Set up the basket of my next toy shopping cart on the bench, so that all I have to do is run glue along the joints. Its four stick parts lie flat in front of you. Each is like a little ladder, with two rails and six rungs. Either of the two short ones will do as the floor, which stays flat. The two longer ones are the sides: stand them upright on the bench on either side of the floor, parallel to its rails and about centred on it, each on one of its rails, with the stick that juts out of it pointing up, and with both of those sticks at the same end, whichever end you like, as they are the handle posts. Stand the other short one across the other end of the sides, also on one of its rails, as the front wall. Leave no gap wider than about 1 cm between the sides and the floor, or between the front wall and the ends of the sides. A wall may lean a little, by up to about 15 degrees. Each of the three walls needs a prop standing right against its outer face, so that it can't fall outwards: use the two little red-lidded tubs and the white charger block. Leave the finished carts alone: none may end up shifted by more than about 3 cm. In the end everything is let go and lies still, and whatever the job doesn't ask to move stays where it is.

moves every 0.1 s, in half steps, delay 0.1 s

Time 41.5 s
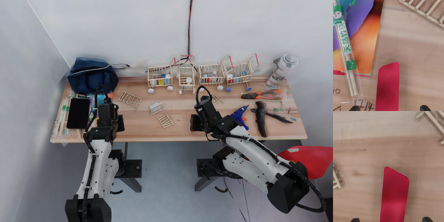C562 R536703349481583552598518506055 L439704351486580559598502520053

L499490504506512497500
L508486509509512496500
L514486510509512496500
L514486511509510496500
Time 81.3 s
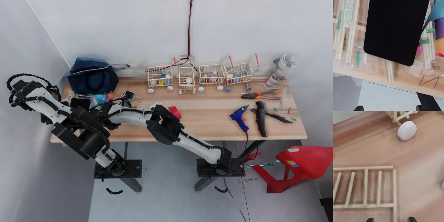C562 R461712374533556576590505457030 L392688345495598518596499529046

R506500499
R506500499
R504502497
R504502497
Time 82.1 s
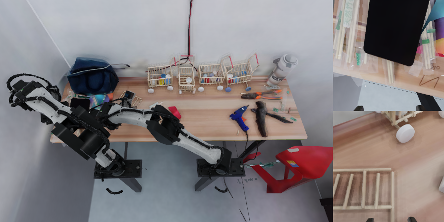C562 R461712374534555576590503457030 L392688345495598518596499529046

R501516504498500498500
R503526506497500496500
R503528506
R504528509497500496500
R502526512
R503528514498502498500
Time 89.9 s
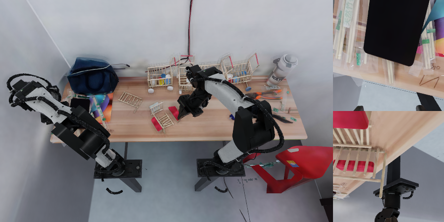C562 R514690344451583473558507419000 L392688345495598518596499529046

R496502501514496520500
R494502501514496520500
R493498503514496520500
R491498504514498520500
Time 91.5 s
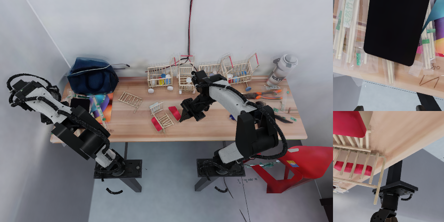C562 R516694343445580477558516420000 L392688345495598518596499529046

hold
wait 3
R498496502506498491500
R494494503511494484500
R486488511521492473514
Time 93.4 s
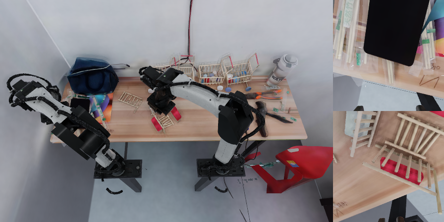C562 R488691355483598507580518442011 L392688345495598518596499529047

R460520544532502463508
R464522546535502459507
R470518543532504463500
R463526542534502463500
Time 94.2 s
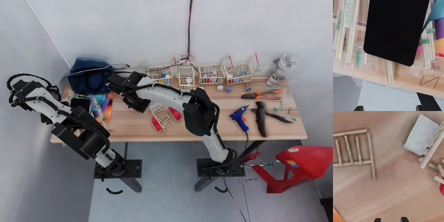C562 R470696364501596530586514451019 L392688345495598518596499529047

R475526539536502465505
R484538534538502462500
R497540529536502463500
R496538531538500464500
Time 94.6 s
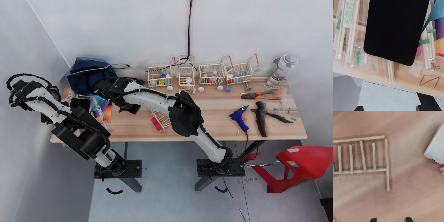C562 R462701368511590543588511455025 L392688345495598518596499529047

R501532524531500470500
R506528519530502474500
R508522519530502476500
R506524519528502478500
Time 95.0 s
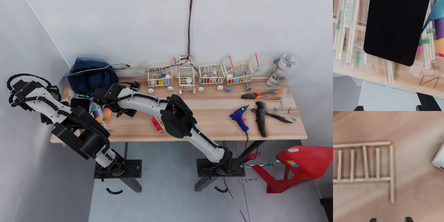C562 R461705370517585550590508457025 L392688345495598518596499529047

R503528518528500478500
R503530516527500481500
R501530516527500483500
R499534516527500483500
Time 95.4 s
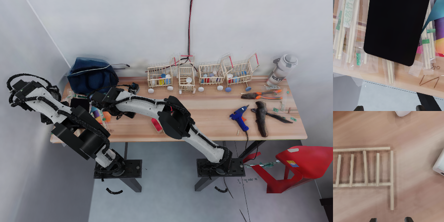C562 R461707370520581555591506458025 L392688345495598518596499529047

R501536516525502483500
R503532514521502484500
R505524513520502486500
R504518511518502486500
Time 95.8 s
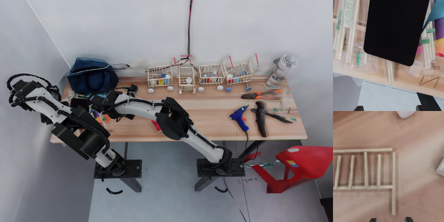C562 R461709371522579558591505459025 L392688345495598518596499529047

R504518511516502489500
R504518509516502489500
R502514510514502489500
R502504510513500493500
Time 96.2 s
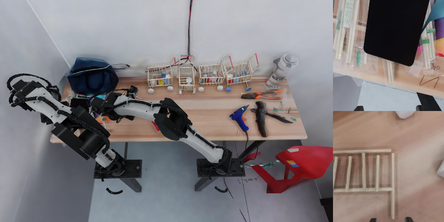C562 R461712371525576560591503459025 L392688345495598518596499529047

R502494510509500496500
R500484508508500500500
R499486506
R498490502
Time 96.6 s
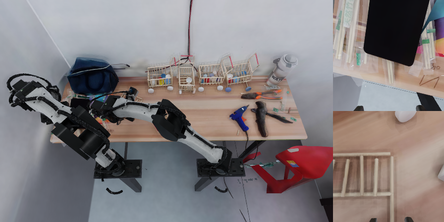C562 R462712372527573563591503459025 L392688345495598518596499529047

R498492500
R498494498
R498494498
R498494498
R500494498
R500494498
R500494498
R500494498
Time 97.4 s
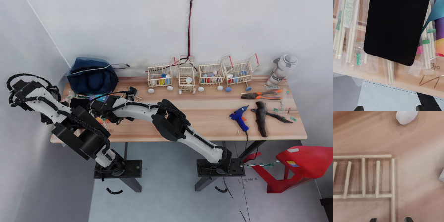C562 R461712373526572564591503459025 L392688345495598518596499529047

R500494498
R500494498
R500494498
R503508504498498498500
R506520509497498496500
R506524509497498494500
R507528513495498493500
R506530511495498493500
R506536511494498491500
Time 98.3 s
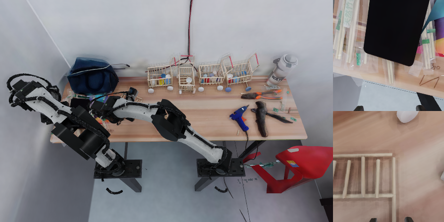C562 R461713373526572564591504459025 L392688345495598518596499529047

R509540513494500491500
R511546514494500489500
R511552514494502489500
R511554514494500489500
R509554513494500489500
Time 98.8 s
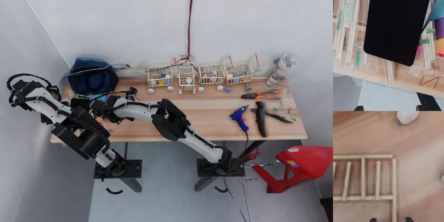C562 R462714373526572564591503459025 L392688345495598518596499529047

R508550511494500489500
R508548509494500489500
R508548509494500489500
R508544511494500489500
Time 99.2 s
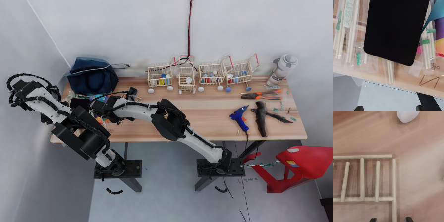C562 R462714374527572564591503458025 L392688345495598518596499529047

R508544509494500489500
R509538506494500491500
R509526502495500493500
R504508499
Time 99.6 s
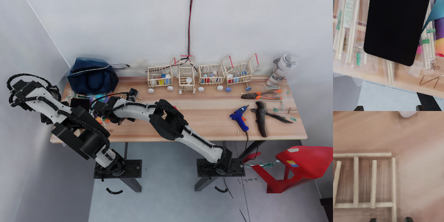C562 R463720375530572563591499458025 L392688345495598518596499529047

hold
hold
hold
R504508501
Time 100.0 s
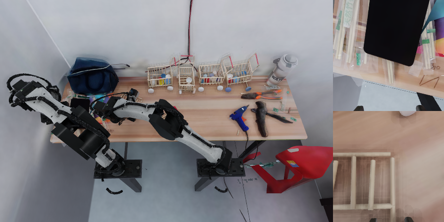C562 R463720375530573562591499458025 L392688345495598518596499529047

R507514507500502498500
R507518507
R505520505499502496500
R502518502500500498491
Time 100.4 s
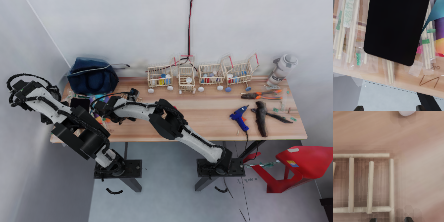C562 R463721376531573561591497458025 L392688345495598518596499529047

R500512500500500498491
R502510500500500498479
R502510500500500498483
R502510500
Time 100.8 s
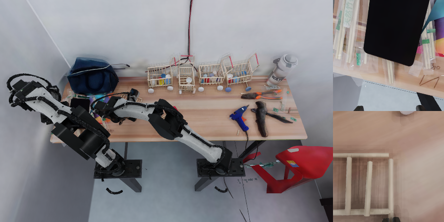C562 R463721376531573562591497458004 L392688345495598518596499529047

R502510500
R502508500
R502508500
R502504500
R502498500500500500497
R502490500500500502497
R502480500501500504497
R502470500503500506497
R502460500503500507497
R502460500503500507497
R502460500503500507497
R502460500503500507497
R502460500503500507497
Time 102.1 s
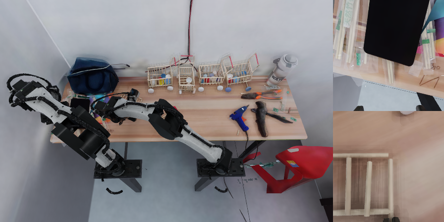C562 R463721376531573562591498458004 L392688345495598518596499529047

R502460500503500506497
R502460500503500506497
R500462500503500507497
R498462500503500507497
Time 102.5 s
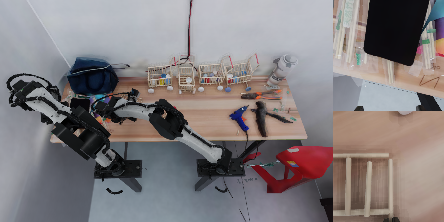C562 R464721375531573562591497458004 L392688345495598518596499529047

R494468501503500507497
R493482503
R496498501
R496504501
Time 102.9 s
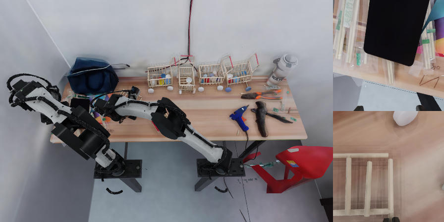C562 R464716376528573563591501458004 L392688345495598518596499529047

R496504501
R496504501
R496504501
R496504501
R496504501
R496504501
R498504500
R500506500
R500506500
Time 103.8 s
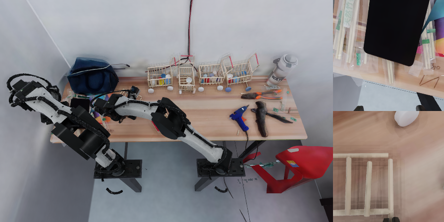C562 R463716376528573563591502458004 L392688345495598518596499529047

R500506500
R511478494494500501497
R524450487489502504497
R540410476483502509497
R557370469478502512497
R572346460474502513497
R579350454471502510497
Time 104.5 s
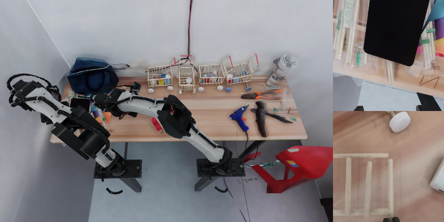C562 R466701374521579558590509456004 L392688345495598518596499529047

R581388446465502507497
R576418442459502508497
R570448442456502513497
R565464445453502519497
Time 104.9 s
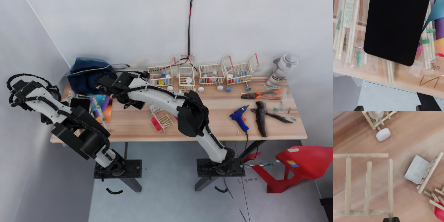C562 R474685368515588546588510453004 L392688345495598518596499529047

R560482444450502524497
R555496445448502526497
R545502447449502530497
R535500450450502536497
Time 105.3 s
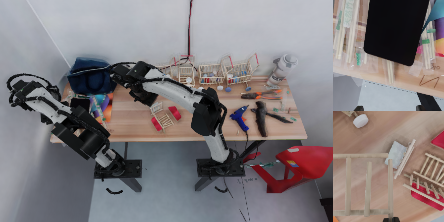C562 R483683363506597525584509446004 L392688345495598518596499529047

R526496456453502542497
R521492461456502545497
R517490462458502547497
R513490463458502549497
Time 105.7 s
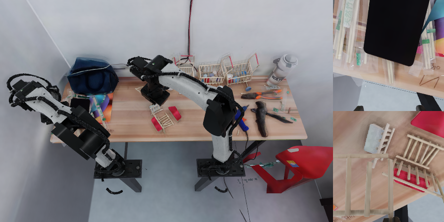C562 R489684360492599507579510440004 L392688345495598518596499529047

R513488463459502551497
R512486465459504551497
R512484465459504553497
R509482464462504554497
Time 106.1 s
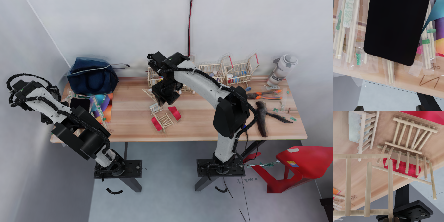C562 R495684357474596489573512433004 L392688345495598518596499529047

R511480463462504554497
R510476466462506556497
R512474465466506555497
R515474462466506555497
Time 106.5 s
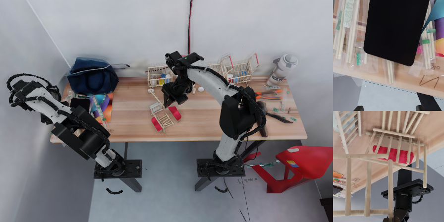C562 R500684355455586475565512425004 L392688345495598518596499529047

R528480454473504548497
R537486450480502543497
R541500447486498531497
R535504450490496524497
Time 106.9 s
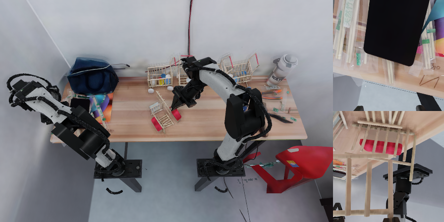C562 R507686352440574469558513420004 L392688345495598518596499529047

R528508454494496520497
R517500460493496518497
R510500466495498515497
R505500473495498515497
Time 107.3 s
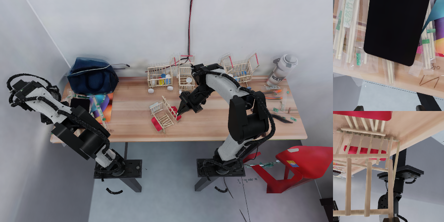C562 R513689348438571467559515421004 L392688345495598518596499529047

R505504471494500513497
R504502477496500513497
R502500479496500513497
R501498482498502513497
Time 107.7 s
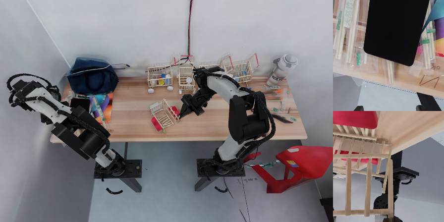C562 R515692346438571465560514421004 L392688345495598518596499529047

R501500482498502513497
R501502482498502513497
R499496484498502513497
R495492487498502513497
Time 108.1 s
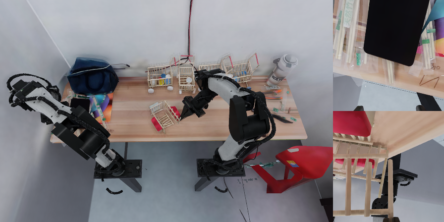C562 R516694345438570466560514421004 L392688345495598518596499529047

R493488487498500513497
R493488487496500513497
R493488485496502511497
R493486485496502511497
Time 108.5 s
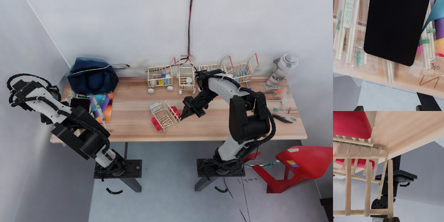C562 R516694345437570466560515421004 L392688345495598518596499529047

R493488485496502509497
R494488491498502509497
R497492494497502505497
R499496494
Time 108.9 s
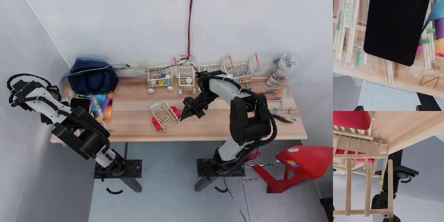C562 R515693344434567466559517421004 L392688345495598518596499529047

R501498496
R501500496
R501500496
R501502496
R502500498
R502512502491500498497
R503522506487502498497
R502530510483502497497
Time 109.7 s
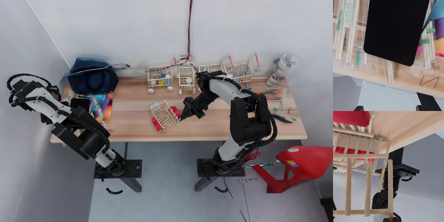C562 R515693344434566466558517420004 L392688345495598518596499529047

R500536512481502496497
R498530511485500497497
R499524515487500496497
R498520519489500498497
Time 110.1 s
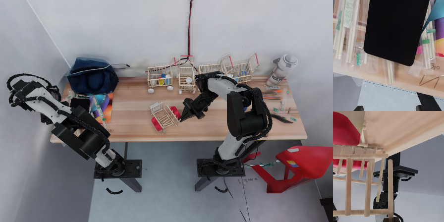C562 R515697344434565461558510419004 L392688345495598518596499529047

R498520521491502498497
R500518522491502498497
R500516522494502499497
R500514522494502499497
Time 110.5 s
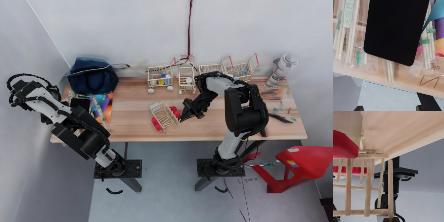C562 R516699346435564459557505418004 L392688345495598518596499529047

R499514518494502499497
R499512518
R499510516
R499508516
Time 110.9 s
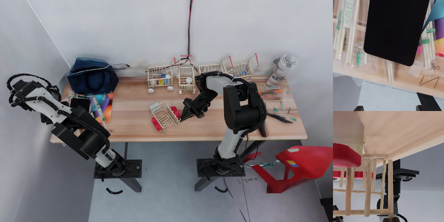C562 R516700346435563458556504417004 L392688345495598518596499529047

R499508515
R498506513
R498508513
R498508513
R498506511
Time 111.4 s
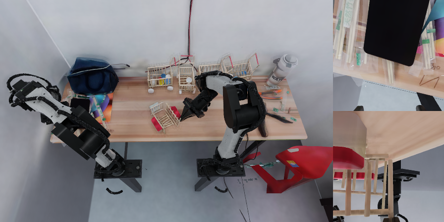C562 R516701348435563458556503417004 L392688345495598518596499529047

R499502506
hold
hold
hold
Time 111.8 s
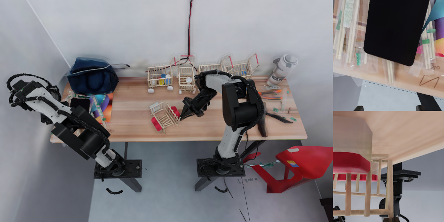C562 R516701349435563458556503417004 L392688345495598518596499529047

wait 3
R500502500498502498497
R503506504496502499497
R503510506494502499497
R501510506493502497497
R501508504
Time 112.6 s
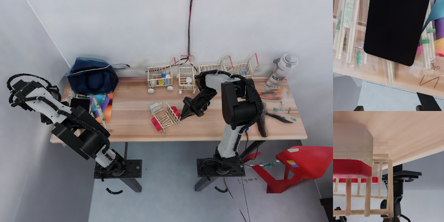C562 R516702349434562458555502417004 L392688345495598518596499529047

R500506502496500499497
R500506500
R500504498
R502500498
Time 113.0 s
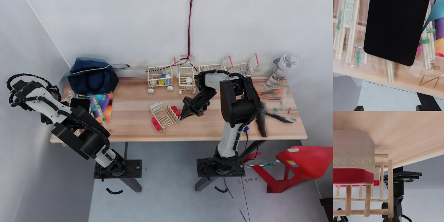C562 R516704350435562456555500417004 L392688345495598518596499529047

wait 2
R499500496500500498497
R497500494
R495500493501500496497
R492500491501500494497
R495500493503502493497
R495500495
